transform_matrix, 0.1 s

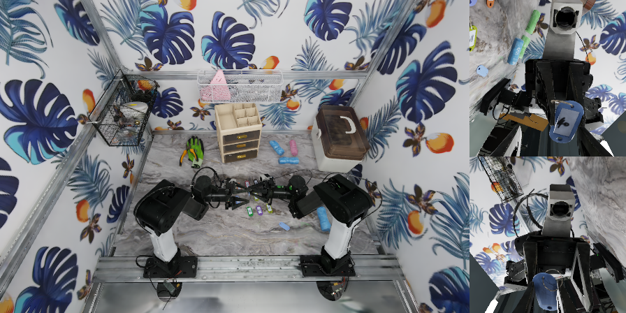R 262 -12 161, 8 100 2, -40 5 -92, 23. L 239 7 157, 0 -100 -5, 45 -4 89, 57. Camera -131 62 892, 62 -1 -79, -1 -100 0
right matrix: 0.914 -0.399 0.075 0.262 -0.059 0.052 0.997 -0.012 -0.401 -0.916 0.024 0.161; gripper: 0.023
left matrix: 0.894 0.449 0.000 0.239 0.021 -0.041 -0.999 0.007 -0.448 0.893 -0.046 0.157; gripper: 0.057

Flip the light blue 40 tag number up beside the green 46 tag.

right matrix: 0.914 -0.398 0.075 0.262 -0.059 0.053 0.997 -0.012 -0.401 -0.916 0.025 0.162; gripper: 0.012
left matrix: 0.919 0.395 0.001 0.241 0.006 -0.011 -1.000 0.003 -0.395 0.918 -0.013 0.173
